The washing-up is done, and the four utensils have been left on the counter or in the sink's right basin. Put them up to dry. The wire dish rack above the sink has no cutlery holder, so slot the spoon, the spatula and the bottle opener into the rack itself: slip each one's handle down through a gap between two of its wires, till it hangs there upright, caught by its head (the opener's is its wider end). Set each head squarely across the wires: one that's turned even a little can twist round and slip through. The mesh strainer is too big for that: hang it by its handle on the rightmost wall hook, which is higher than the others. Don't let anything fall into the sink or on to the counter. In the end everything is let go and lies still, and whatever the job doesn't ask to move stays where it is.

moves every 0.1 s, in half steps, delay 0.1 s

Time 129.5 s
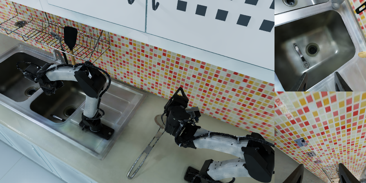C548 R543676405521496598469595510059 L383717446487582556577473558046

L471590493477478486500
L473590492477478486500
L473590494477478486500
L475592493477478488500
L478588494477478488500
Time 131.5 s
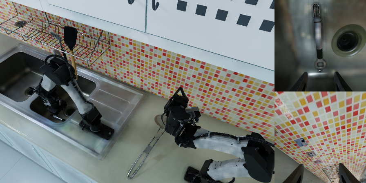C548 R543676405521496598469595510059 L376770440499600504545496589046

L491524508496492500500
L491524508495492498500
L491524508496492500500
L491522508496492500500
L492518508496492500500
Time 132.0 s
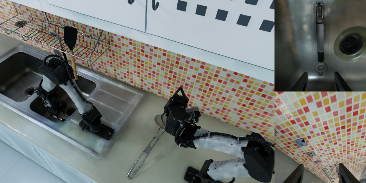C548 R543676405521496598469595510059 L376774440499600502543499590046

L492514508497494499500
L491510508
L491508510
L493508510
L494508507
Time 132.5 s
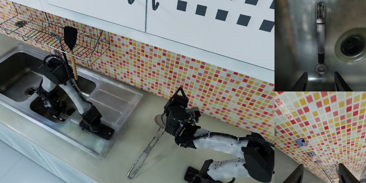C548 R543676405521496598469595510059 L375775440499600501542500591046

L494508507
L494508507
L494508507
L495508509
L496508506
L500504504
L499502503
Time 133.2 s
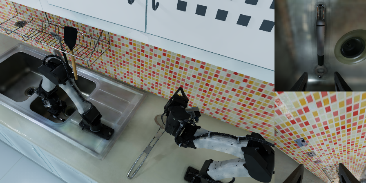C548 R543676405521496598469595510059 L375775441499600500541500591046

hold
hold
hold
hold
hold
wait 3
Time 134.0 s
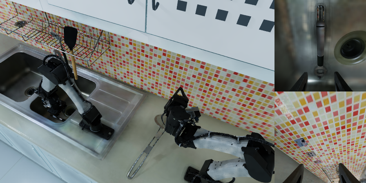C548 R543676405521496598469595510059 L375776441499600500540500592046

hold
L498522501
L495542504501500502500
L493540505
L490538507503500507500
L484532509507500510500
L488528507507500510500
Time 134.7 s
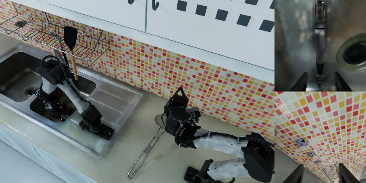C548 R543676405521496598469595510059 L374782442499600500540500592046

L496528502505500507500
L504526498
L510522493
L518520490498500496500
L522520486498500495500
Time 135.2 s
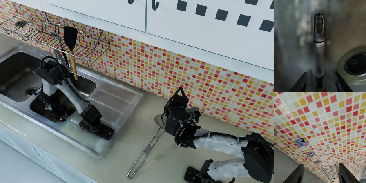C548 R543676405521496598469595510059 L372786443495600502540500592046

L520516487498500495500
L522516486497500493500
L524516485494500492500
L522516486494500492500
L518516490497500493500
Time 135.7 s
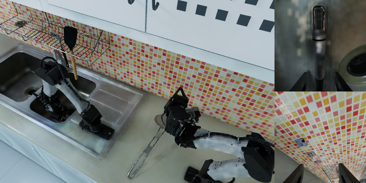C548 R543676405521496598469595510059 L373788442497600501540500592046

L512510493
L511506495
L507502497
L507502497
L507502497
L507502497
L507502497
L507502497
L507502497
L507502497
L507502497
L507502497
L507502497
L505502496499500498460
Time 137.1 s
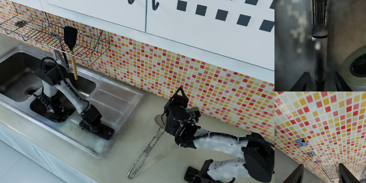C548 R543676405521496598469595510059 L374790442499600500540500592046

L505502496499500498460
L505502496499500498476
L505502498499500498484
L505502498499500498484
L505502498499500498484
L503474503
L501446508
L496412517503494501490
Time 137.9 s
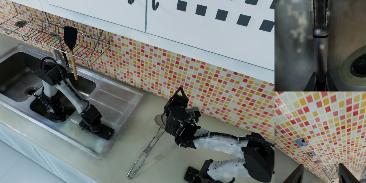C548 R543676405521496598469595510059 L375790441500600499540501592016

L488378527509488505490
L477346536517476514490
L479332537524468516490
L496328530530462513490
L510330524530460509490
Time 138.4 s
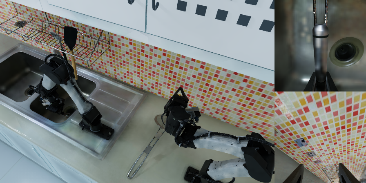C548 R543676405521496598469595510059 L373769445494600505530497595016

L532338514528462503490
L550344504526464500490
L570376500520474496490
L583404501515484495490
L591430499511492495490
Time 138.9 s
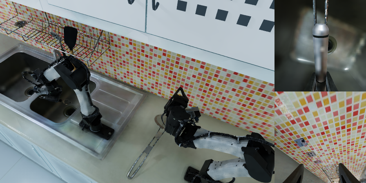C548 R543676405521496598469595510059 L377741447486597517511484598016

L575458496508496494490
L576470493512494497490
L579476496516492502490
L592474501520492506490
L568472505520492506490
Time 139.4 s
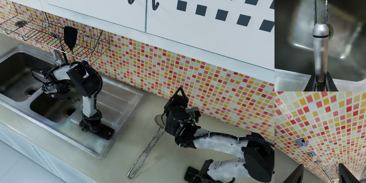C548 R543676405521496598469595510059 L393736445487597521508480598016

L564480507522490506490
L568490505524488505490
L584496507528490505490
L557488510527490506490
L553488516528488503490
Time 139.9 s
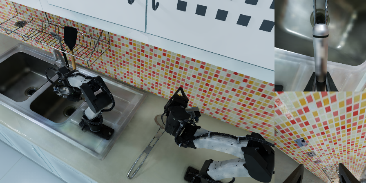C548 R543676405521496598469595510059 L410736444485594530507471595016

L558494518528488499490
L576500519530490498490
L552492519528488499490
L547488519524486494490
L551486517520486491490
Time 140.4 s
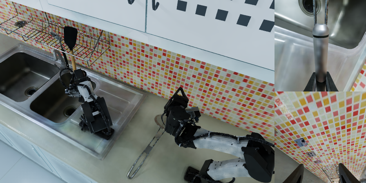C548 R543676405521496598469595510059 L425737446489590542506459591016

L569486518520490487490
L545486513518488492490
L544486505509484490490
L550486500501486487490
L568482501499492483490
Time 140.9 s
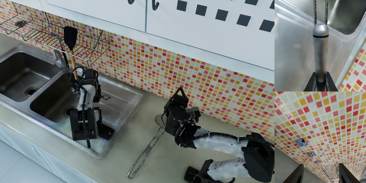C548 R543676405521496598469595510059 L438736448496588547503454589016

L563482499485488487490
L555480500476486491490
L539482505471486498490
L526490504470486500490
L515494504471488504490
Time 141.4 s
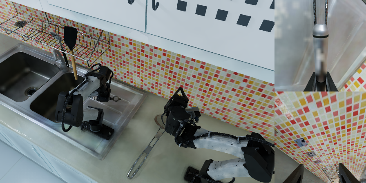C548 R543676405521496598469595510059 L452738446503596527502473596016

L512496501473492503490
L512494503475496502490
L513496501477496502490
L513500499480498500490
L512504497484498498490
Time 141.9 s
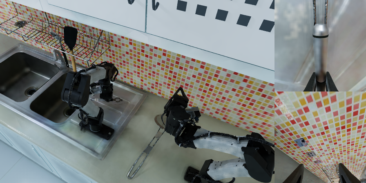C548 R543676405521496598469595510059 L454742447498600505499495600016

L507508497490498498490
L506508499
L506506504
L507510506
L504514505
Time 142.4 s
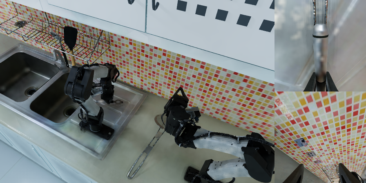C548 R543676405521496598469595510059 L454745446497600497499503600016

L505514502
L505514502
L504514505
L503512503
L505506502
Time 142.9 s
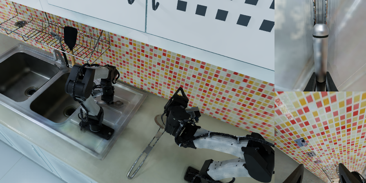C548 R543676405521496598469595510059 L454748446497600497499503600016

L504500505
L503498503504500498527
L504498500503500497527
L504498500503500497520
L504498500
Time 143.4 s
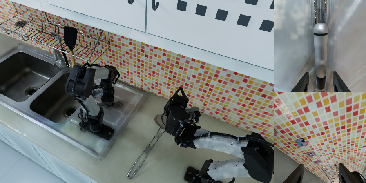C548 R543676405521496598469595510059 L455749446498600498499502600041

hold
hold
hold
hold
hold
L501496502
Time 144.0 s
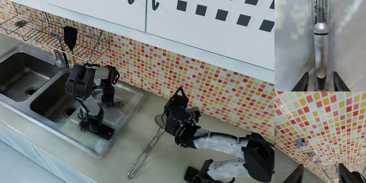C548 R543676405521496598469595510059 L455749446498600498499502600042

hold
hold
hold
hold
L500486500
L500470500
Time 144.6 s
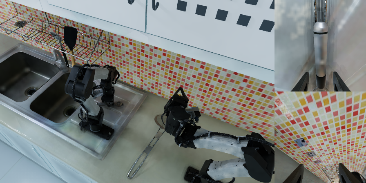C548 R543676405521496598469595510059 L455748446499600499499501600042

L503444501501516502517
L506422499499532503517
L506434499496576502509
L500460491493616505500
L494484481490644507500
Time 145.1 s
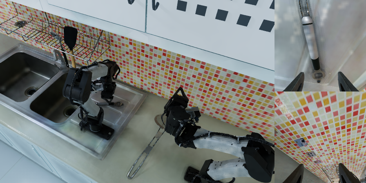C548 R543676405521496598469595510059 L457740448500600503517497598058

L494488485490660507500
L496488491493668505500
L498488496495672504500
L499488498497672503500
L499488498497674503500
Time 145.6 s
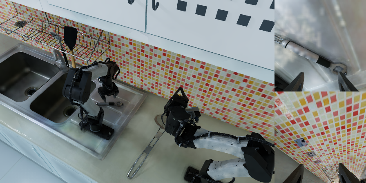C548 R543676405521496598469595510059 L456739445499600501589501545058

L500488500497674503500
L498488501497676503500
L498488501497676503500
L498488501497676503500
L508486503494638507500
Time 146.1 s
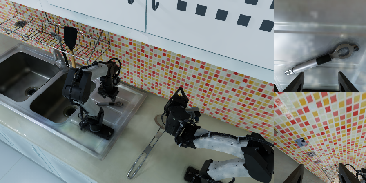C548 R543676405521496598469595510059 L456739444499600500585501448058

L517486504490598511500
L527484508488572518500
L530486509487558525500
L531488506488550527500
L528488505487544530500
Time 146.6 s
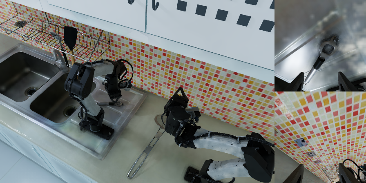C548 R543676405521496598469595510059 L462739445493600497542500409058

L526488504489540531500
L523488503491536530500
L509490500493526525500
L504490500494522522500
L504490500494520522500
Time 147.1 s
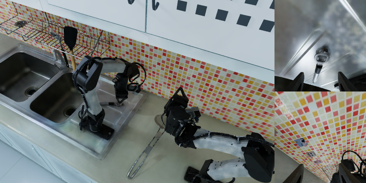C548 R543676405521496598469595510059 L469738445480598497520501402058

L504490500494520520500
L504492500495518518500
L502492499495516518500
L503492501495516518500
L503492501495516518500
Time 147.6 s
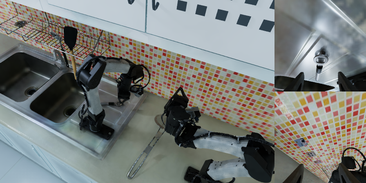C548 R543676405521496598469595510059 L472738445474597498511501401058

L501492502495516518500
L498490501496514517500
L498492501496514517500
L494492501496510515500
L492492501495508513500
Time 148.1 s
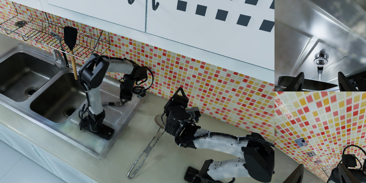C548 R543676405521496598469595510059 L474738445471596500505501400058

L490492502495506513500
L490490502497506512500
L490490502497506512500
L490492502496506511500
L490492502494506511500
L490492502494506511500
L490492502496506511500
L490492502496504511500
L490492502496504511500
L490492502496504511500
L490492502496504511500
L485512505498506510500
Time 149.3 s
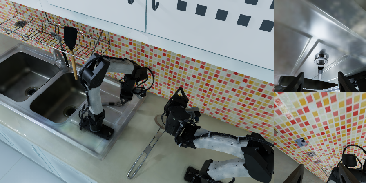C548 R543676405521496598469595510059 L474738445470595500504501400058

L479530507501506506500
L482532504
L483542505505504498500
L487542515512502493500
L490536517511502491500
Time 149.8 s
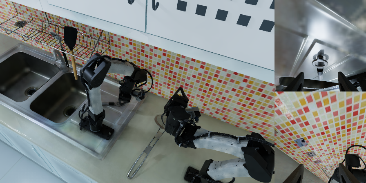C548 R543676405521496598469595510059 L472742444467594500501500400058

L497526519513502490500
L503520521514502487500
L499518512508502492500
L493514505504500498500
L496510506
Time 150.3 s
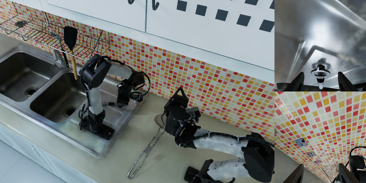C548 R543676405521496598469595510059 L470747444469595502500502400058

L492510501498500501500
L488512497495498504500
L488516497495498504500
L488518497494498507500
L488516497495498504500
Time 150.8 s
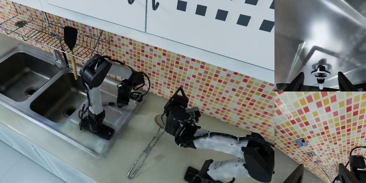C548 R543676405521496598469595510059 L470748444468595501501501400058

L488514499
L491510500
L493510499
L493510499
L493510499
L493510499
L493510499
L493510499
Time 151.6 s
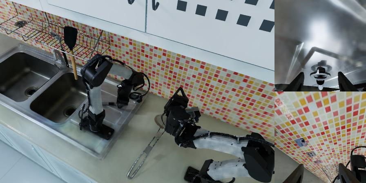C548 R543676405521496598469595510059 L469748444467594500501500400058

L496508500
L500504500
hold
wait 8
L501502502500500500460
L501502502500500500460
